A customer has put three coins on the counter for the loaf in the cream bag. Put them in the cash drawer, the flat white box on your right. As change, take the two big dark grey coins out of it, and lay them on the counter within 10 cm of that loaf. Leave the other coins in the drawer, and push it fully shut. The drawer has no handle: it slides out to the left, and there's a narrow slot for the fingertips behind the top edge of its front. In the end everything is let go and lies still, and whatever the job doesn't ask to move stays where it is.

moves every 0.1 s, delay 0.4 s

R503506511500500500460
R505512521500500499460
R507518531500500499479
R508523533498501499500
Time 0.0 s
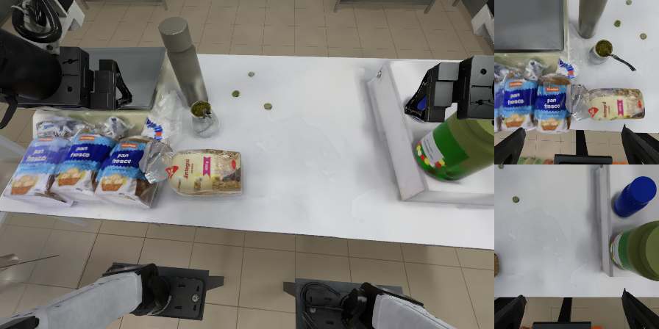C564 R570566301504588547600500492092 L441566310504588547600499493092

R507523533
R506523533499501499500
R506522533
R505523533499501499500
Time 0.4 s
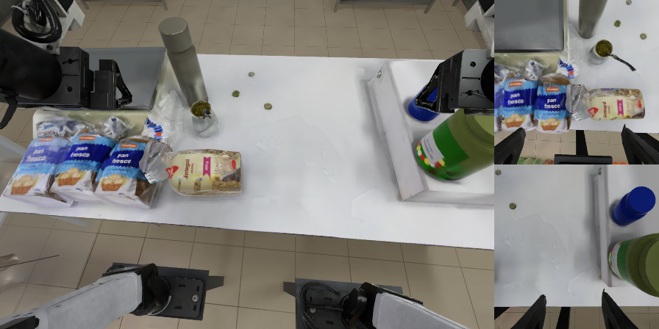C564 R572569308505587548600499492051 L441566310504588547600499493092

R506523534
R506522535499501498500
R506520535
R506515537
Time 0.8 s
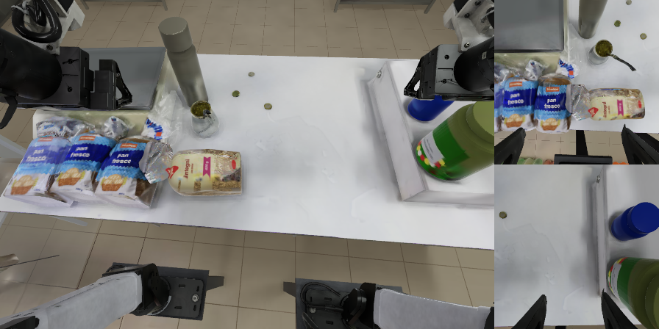C564 R576576320506587548600498492051 L441566310504588547600499493092

R507511539503502498500
R508510540504502497500
R507511539503502498500
R508512539502501498500
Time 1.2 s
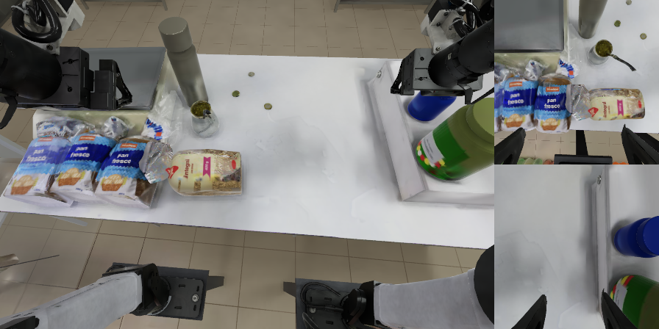C564 R579586330507589545600496492051 L441566310504588547600499493092

R508513540503501498500
R508513540503501498500
R508513539503501498500
R508513540503500497500
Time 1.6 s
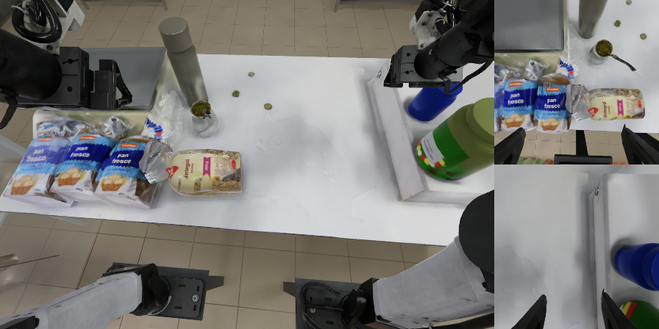C564 R582593342509588546599494491051 L441566310504588547600499493092

R509514539503500497500
R510515539503500497500
R511516538503499497500
R513516536503499497500
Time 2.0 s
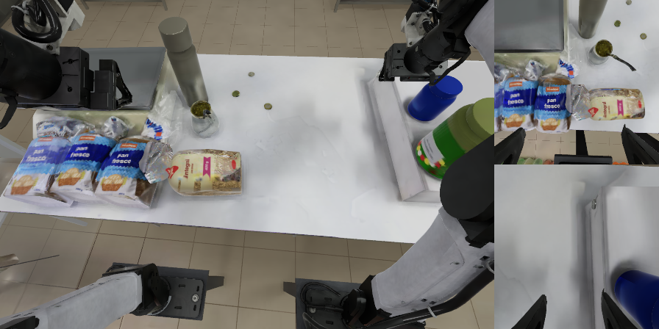C564 R586600353511588546599493491051 L441566310504588547600499493092

R509509526503499498500
R511508522503499498500
R512505521504499498500
R512506521504499498500
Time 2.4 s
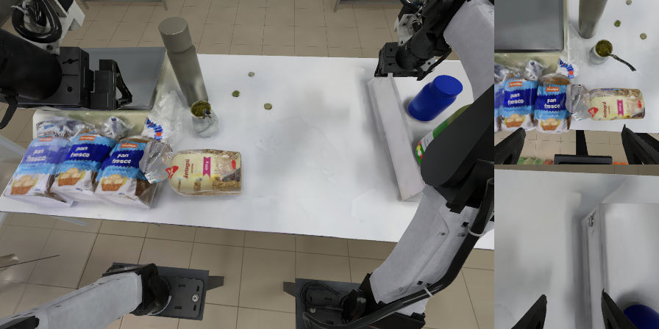C564 R590607365512588547599491490051 L441566310504588547600499493092

R511507517
R511506514
R512504512502499499500
R512503510
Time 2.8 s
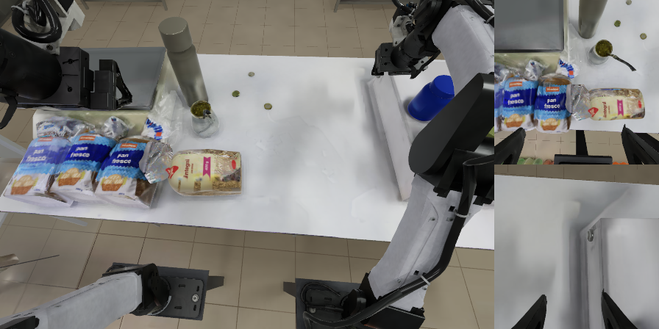C564 R591612371513587548599490492051 L441566310504588547600499493092

R511504508
R510504507
R510505507
R509504507502500500500
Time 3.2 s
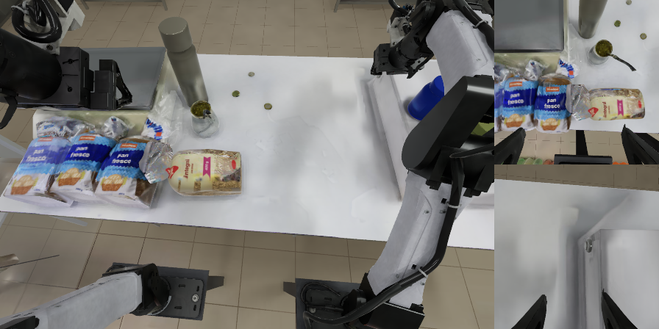C564 R593614375513586549599489493051 L441566310504588547600499493092

R508503505
R506501504
R505501503
R505501503
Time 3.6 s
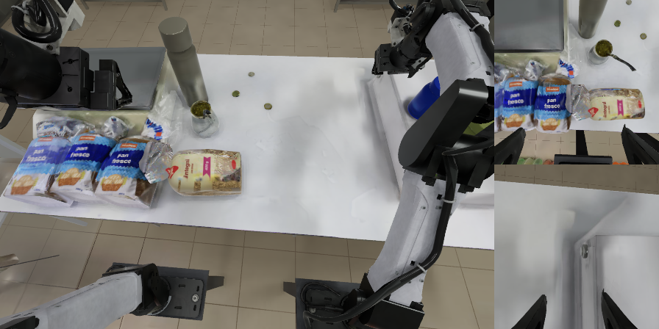C564 R595616377514586549599488493051 L441566310504588547600499493092

R505501503
R504501503
R502500503
R500498502
R499497502
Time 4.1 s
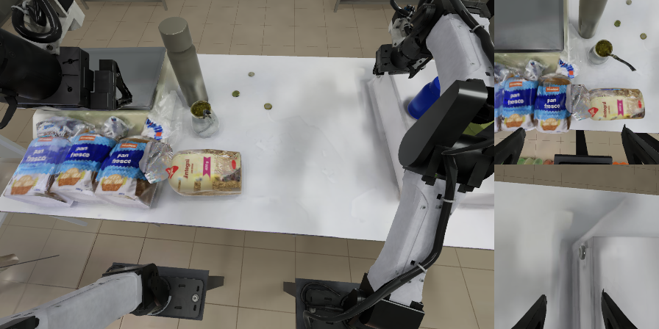C564 R596616377514586550599488493051 L441566310504588547600499493092

R499498501
R499498500
hold
hold
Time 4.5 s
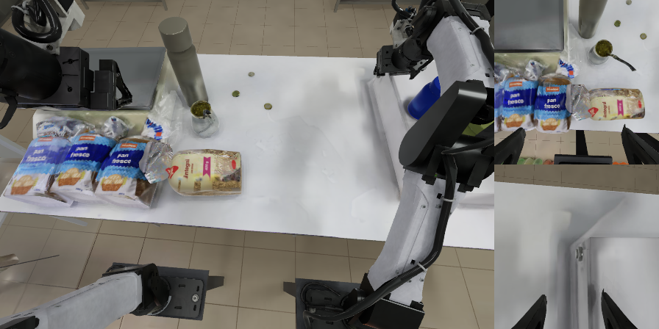C564 R597617378514585550599488493051 L441566310504588547600499493092

hold
hold
R499503499
R500507499
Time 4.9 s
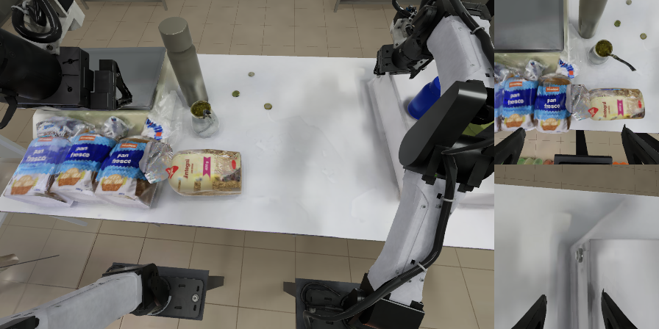C564 R597617378514585551599488493051 L441566310504588547600499493092

R499514498
R498518496
R498516495
R498513495
R499507495
R499504494
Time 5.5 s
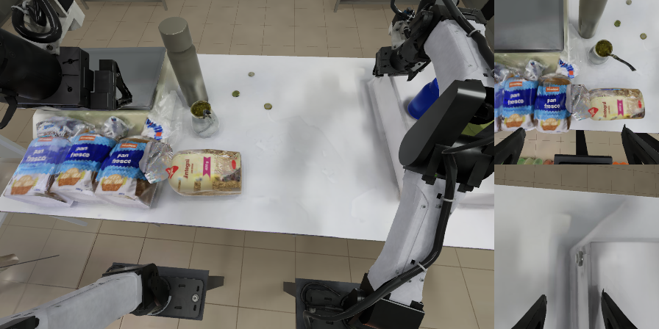C564 R598620379514584552599488493051 L441566310504588547600499493092

R500505493
R500505493497500499500
R496505493497501499500
R492505494497501499500
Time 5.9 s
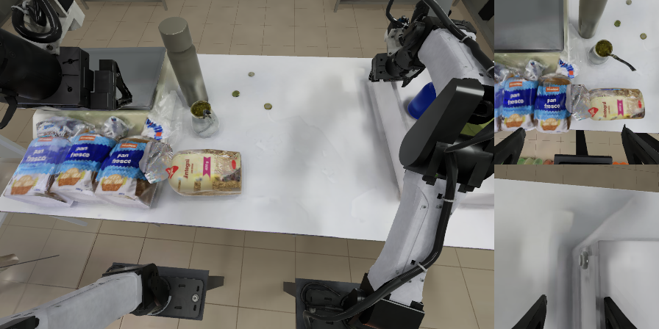C564 R597623379513584552599489493050 L441566310504588547600499493092

R483505494497501500500
R475505494497501500500
R463505495497501500500
R451504495496500501500
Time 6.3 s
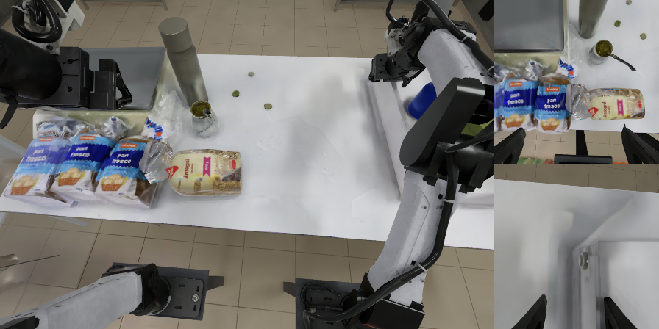C564 R597623379513584553599489493050 L441566310504588547600499493092

R439504496496499503500
R430503497497498505500
R425503498497497506500
R425503498497497506500
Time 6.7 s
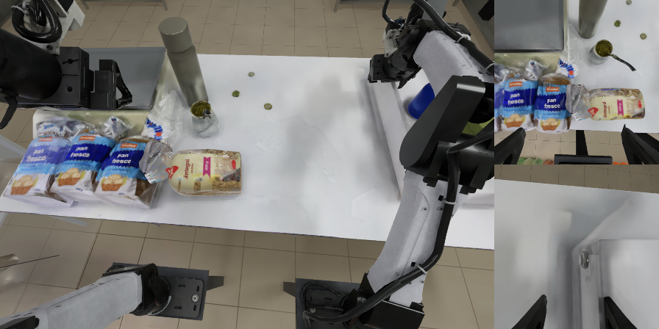C564 R596624379518583553598485491050 L441566310504588547600499493092

R426503498498497506500
R427503498498497506500
R427503498498497506500
R426503498498496506500
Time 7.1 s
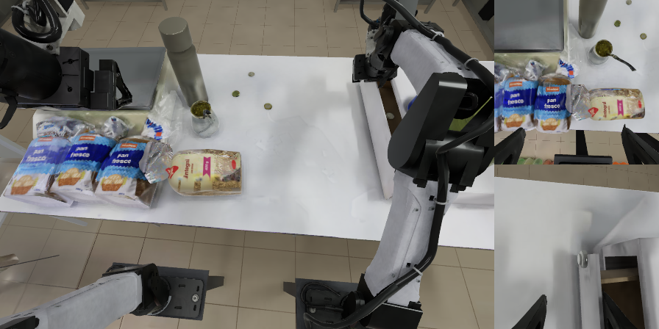C564 R584624380520583551598483489050 L441566310504588547600499493092

R428502498499496507500
R432502498499496507500
R441502497498497506500
R449502497498497505500
